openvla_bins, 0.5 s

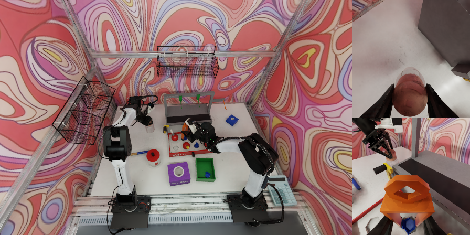R 58 80 932, -72 -24 65, 64 -59 49, 42. L -194 25 1006, 29 26 92, 81 44 -38, 51. Camera 891, -1 -64 -77

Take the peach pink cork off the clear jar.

128 128 128 128 128 128 75 128 127 127 128 128 128 133
